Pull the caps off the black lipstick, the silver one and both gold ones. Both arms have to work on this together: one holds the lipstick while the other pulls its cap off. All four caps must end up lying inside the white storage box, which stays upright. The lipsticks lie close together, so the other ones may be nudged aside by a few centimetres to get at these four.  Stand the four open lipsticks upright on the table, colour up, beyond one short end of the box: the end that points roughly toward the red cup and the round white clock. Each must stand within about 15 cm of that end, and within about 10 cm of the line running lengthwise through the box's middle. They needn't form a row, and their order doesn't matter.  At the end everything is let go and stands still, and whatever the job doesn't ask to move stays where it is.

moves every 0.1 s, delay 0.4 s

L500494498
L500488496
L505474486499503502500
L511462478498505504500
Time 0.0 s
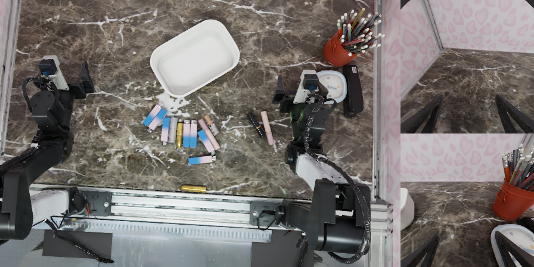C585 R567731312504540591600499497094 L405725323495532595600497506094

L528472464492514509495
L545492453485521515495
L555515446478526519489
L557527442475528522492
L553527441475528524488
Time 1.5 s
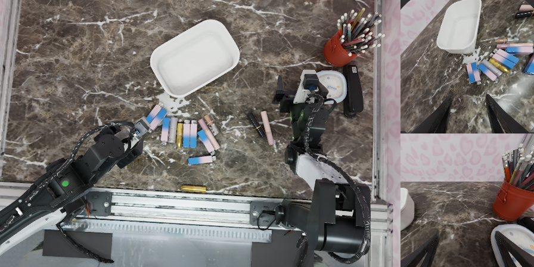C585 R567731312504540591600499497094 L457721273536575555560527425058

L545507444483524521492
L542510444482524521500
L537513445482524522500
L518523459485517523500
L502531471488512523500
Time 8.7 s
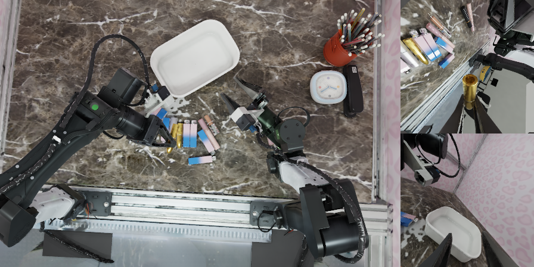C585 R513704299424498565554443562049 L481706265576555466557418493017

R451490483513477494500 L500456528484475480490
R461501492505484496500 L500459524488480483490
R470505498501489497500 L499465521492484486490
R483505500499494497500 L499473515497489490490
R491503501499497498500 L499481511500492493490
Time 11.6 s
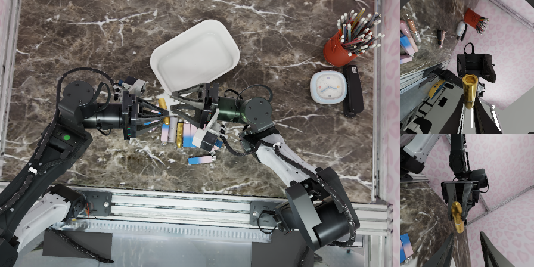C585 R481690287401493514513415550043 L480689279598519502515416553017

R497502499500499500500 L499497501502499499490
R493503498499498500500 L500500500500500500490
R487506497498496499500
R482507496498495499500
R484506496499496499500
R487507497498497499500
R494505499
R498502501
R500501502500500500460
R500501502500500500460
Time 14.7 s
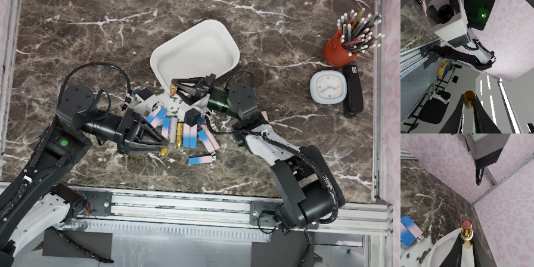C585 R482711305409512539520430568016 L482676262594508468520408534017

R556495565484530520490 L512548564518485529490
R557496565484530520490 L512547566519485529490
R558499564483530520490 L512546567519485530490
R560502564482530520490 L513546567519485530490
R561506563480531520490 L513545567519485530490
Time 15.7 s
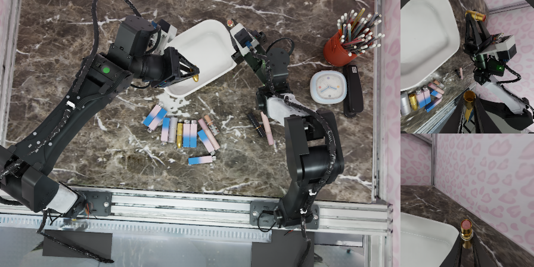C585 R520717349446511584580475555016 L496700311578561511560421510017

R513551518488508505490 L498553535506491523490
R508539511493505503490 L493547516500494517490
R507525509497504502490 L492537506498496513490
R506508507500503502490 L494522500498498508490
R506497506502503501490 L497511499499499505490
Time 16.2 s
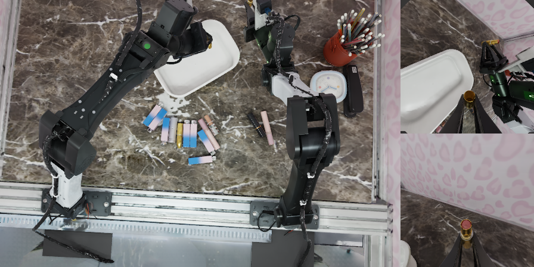C585 R533729366465524591593497536016 L503715336554576536580440507017

R506493504502503501490 L499508499499500504490
R506494503502503501490 L499508498499500504490
R506494503502503501490 L499508498499500504490
R505494503502502501490 L499510497499500504490
R505494503502502501490 L499510497499500504490
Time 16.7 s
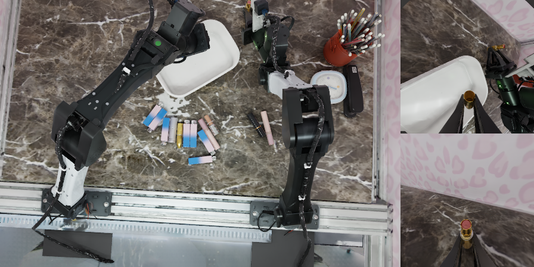C585 R534739368466529589594500535016 L501724339545581538585448510017

R505494503502502501490 L499510497499500504490
R505494503502502501490 L499510497498500504490
R505494503502502501490 L499510497498501504490
R505494503502502501490 L500509497498501503490
R505495502502502501490 L500510497498500503490
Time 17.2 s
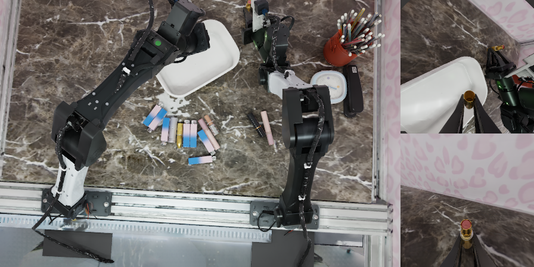C585 R534739368467529590594500535016 L501724339544581539585448510017

R504495502 L500510497498500503490
R503496502 L499510497498500503490
R502496501 L499510497498500503490
R501497501 L499510497498500503490
R501497501 L499510497498500503490
R501497501 L499510497498500503490
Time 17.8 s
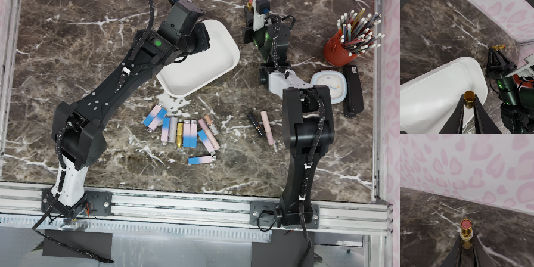C585 R535739369468529590594501533016 L501723339544581539585448510017

R501497501 L499510497498500503490
R501497501 L500509497498500503490
R501497501 L500505498
R501498500
L500497500
L500497501
L500497501
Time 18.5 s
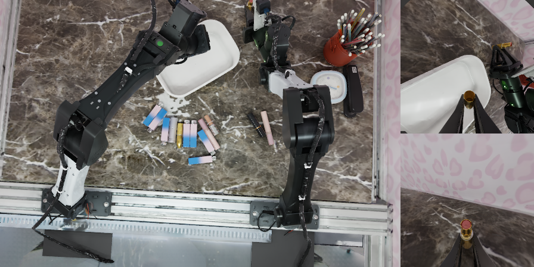C585 R535738369468528590594501533016 L501726338542583537586451511017

L500498501
L500498501
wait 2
R500504500 L500503501
R500507500 L500508501
R501513501498500500490 L500520501
R501520501497500500490 L500533500
R501525502496500499490 L499543500
R501525502496500499490 L501544502
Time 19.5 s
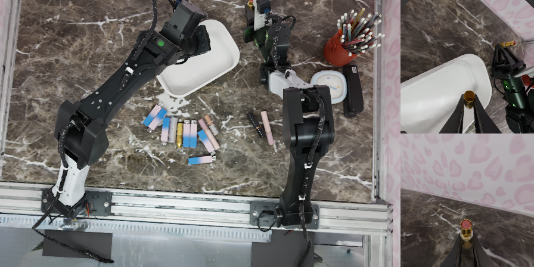C585 R535737369468527591594501533016 L501726338542583537587451511017

R500520502497500500490 L502534504
R500516502497500500490 L503523505503500498490
R500510502 L503510505504500498516
R500507501 L503503505504500498516
R500506500 L501502503502500498514
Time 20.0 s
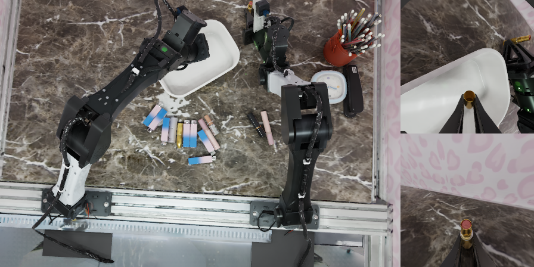C585 R535744369468530590595501533016 L500739337540585535588453512017

R500507500 L500503501
R500506500 L499505500
R500507500 L499505499
R500507500498500500521 L499505499
R500507500498500500521 L499505499
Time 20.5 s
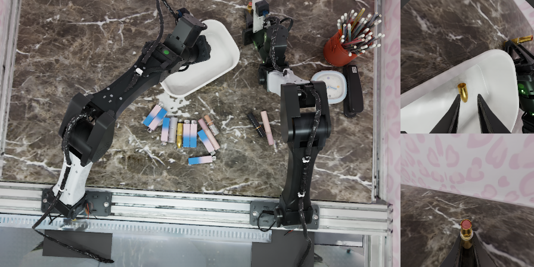C585 R535745370469530590595502532016 L501742338542583537587452511031

R500507500498500500517 L499505499
R500507500 L499505499
R500507500 L499505499
R500507499 L499505499
R500506499 L499497499
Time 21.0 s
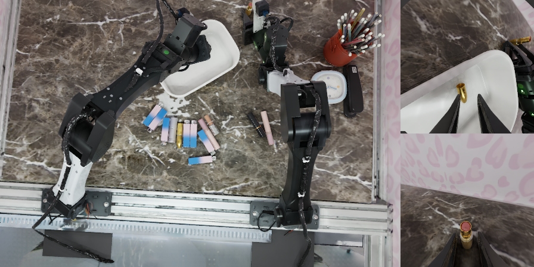C585 R536745370469530590595502532035 L501742338542583538587451511031

R500505498 L499488500
R502502493 L500466500
R503499488 L500444500
R507493475 L496424491506505496500
R511486464 L490413478511509492500
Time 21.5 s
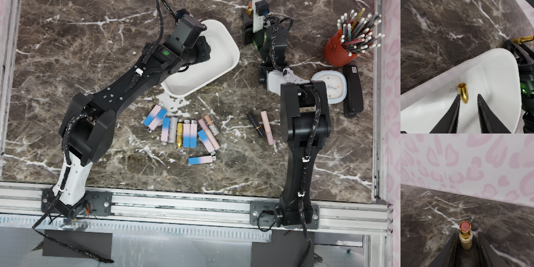C585 R536746370469531590595502532035 L501743338542583537587452511031

R514470453497499499500 L481424457518516487500
R514452451498499499500 L480433449525522481500
R507448442492497494500 L483444448530526476505
R499454435484494489500 L490445453534528473505
R493476425474492484500 L492441458537529471505
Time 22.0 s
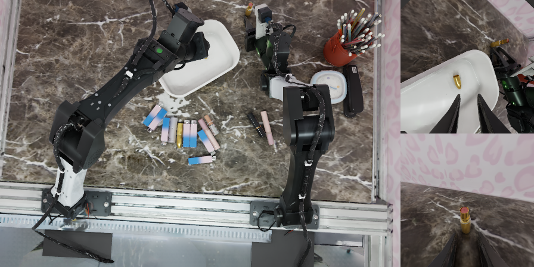C585 R539746363470533589595502531035 L499728334544581539586450505031

R493500417465492481500 L493436456539529470500
R492520409457492479500 L492432453540530469505
R493530402453492477500 L490433448540531469500
R496528399452492476494 L490436449538530471500
R499516401454492476494 L489440450537528473500
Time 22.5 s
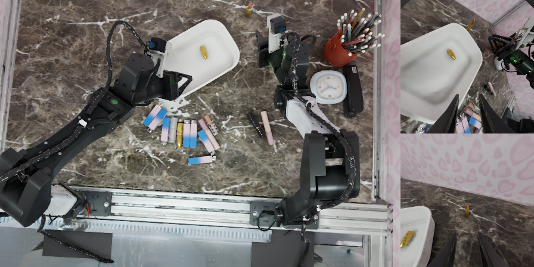C585 R543724343473545585595498532035 L488719309571558539570436468037

R502508401456492476495 L493448459531523478500
R504505399457492476500 L494455467525518483500
R507508399457493477500 L498463479519512488500
R509509401457494478500 L498471487514508492500
R513517420462497481500 L498479492510505494500
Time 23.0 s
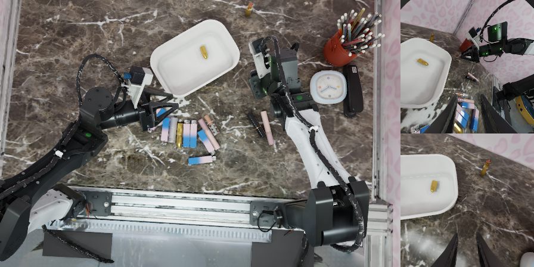C585 R538728314483585550591494541030 L482706290594521528534438429041

R515525437466499484500 L498484494507504496500
R516528454472500487500 L497486495506503497500
R513522465479500491500 L497488496505502497500
R508510475487499494500 L497488497504502497500
R506502479491499496500 L498488497504501497500
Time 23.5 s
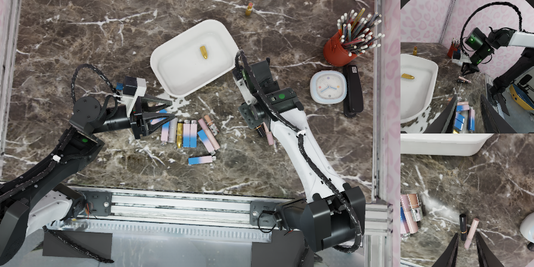C585 R537731287502600508585494552028 L482699285598507519520447418041

R505499481492499497500 L498489497504501498500
R505499481493499497500 L498489497504501498500
R504499481493499498500 L498490497503501498500
R504499482493499498500 L498489497503501498500
R504499482493499498500 L498490497503501498500
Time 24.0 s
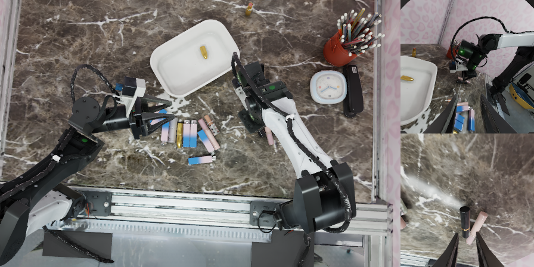C585 R540738281510599492586496551028 L481698284598506518519448417041

R504499482493499498500 L498490497503501498500
R504499482493499498500 L498490496503501498500
R504499482493499498500 L498489497503501498500
R504499483494499498500 L498489497503501498500
R503500486495499498500 L498490496503501498500
R502500490497499499500 L498489497503501498500
R501500492 L498490497503501498500
R501500493 L498490497503501498500
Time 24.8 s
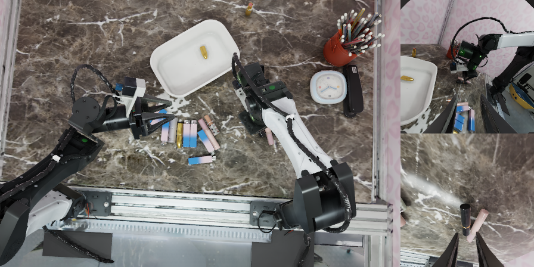C585 R540738280511599489586496551028 L481698284598506518519448417041

R501500493 L498490497503501498500
R501500493 L498489497503501498500
R501500494 L498490496503501498500
R500499495 L498490497503501498500
R500499497 L498492497503501498500
R500499497 L498493497502501498500
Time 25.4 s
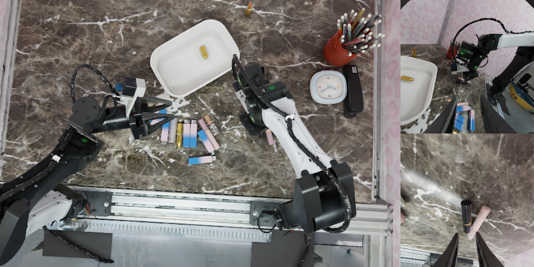C585 R541738278511599487586497552028 L481698284598506518519448417041

R500499497 L498493497503501498500
R500499497 L498493497502501499500
R500499497 L498492498502501499500
R500499497 L498492498502501499500
R500498498 L499493498
R500498499 L499493498
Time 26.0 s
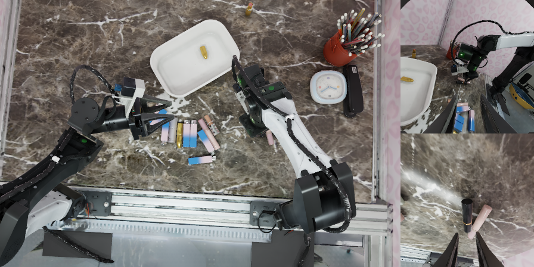C585 R541738277512598486585497552028 L481697284598505518518449416041

R500497500 L499493498
R500497500 L499493498
R500501501499500500500 L499493498
R500504502498500499500 L499493498
R500507502497500499500 L499494498
R500510503496500499500 L499496499
R500508504497500499500 L499498500
R499504505
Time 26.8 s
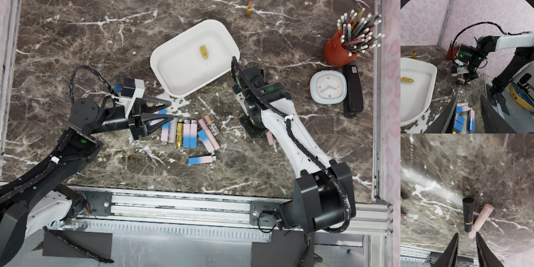C585 R541739276512598485585497552028 L481697284598505518518449416041

R499503505499500500500
R500505505498500499500
R501509503496500499500
R501512502495501498500
R502513502494501498500
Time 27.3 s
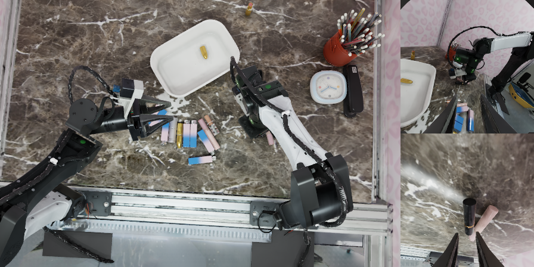C585 R541741276513597481585498552028 L481696283598504517517450415041

R502513502494501498500
R502511503495501499500
R501509502496501499500
R501505504
R500503505
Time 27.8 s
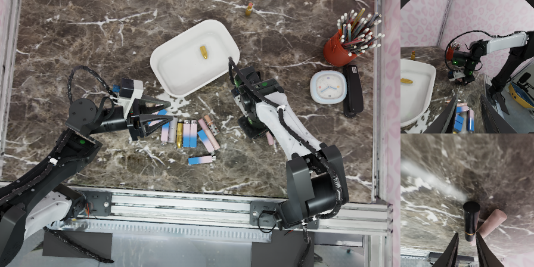C585 R542745274516596475585500552028 L481696283598504517517450415041

R500502505500501500471
R500501506500501500471
R500501505500501500482
R500501505500501500482
R500501505500501500482
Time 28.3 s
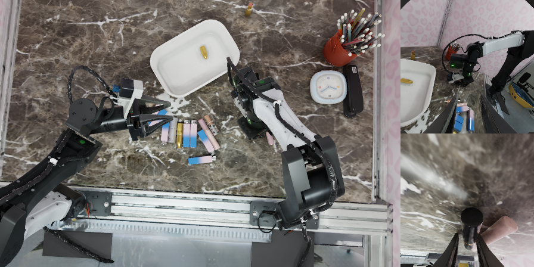C585 R542748273517594472585501552023 L481696283598504517517450415041

R500495506
R499488507
R494471510502501503490
R490457510503502506490
R478459512508503517490
R467466513514505527490
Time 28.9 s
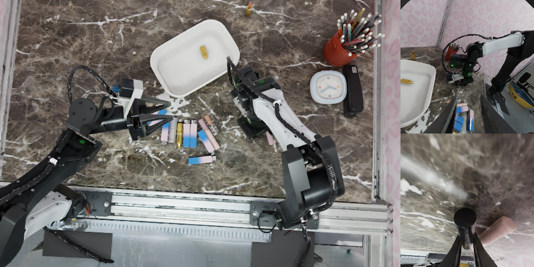C585 R542747275517595472585500552018 L481695283598504517517450415041

R460478511516505535490
R455487514518505539490
R452489517519503542490
R449485522521502544490
R448476524523500545490
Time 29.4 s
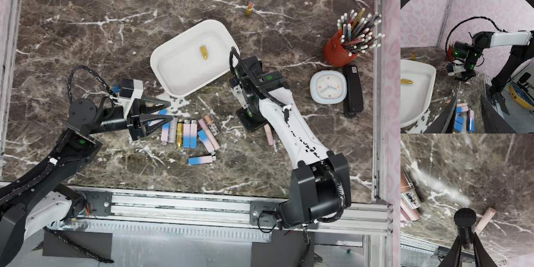C585 R536735279502598482586507550018 L481695283598504517517450415041

R448469525525499546490
R449462521525498547490
R451457518525497548490
R453451513525495548490
R455446510526494548490
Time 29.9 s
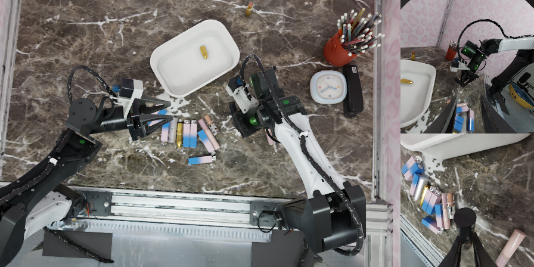C585 R523734280459591500580536549018 L481695283598504517517450415041

R458440505528492548490 L508500500500502500500
R461435499529490548490 L516501499500504500500
R466433495530489545490 L529503498499508500500
R468432489531488543490 L540508496497511501500
R474440487528488536490 L538507496498510501500
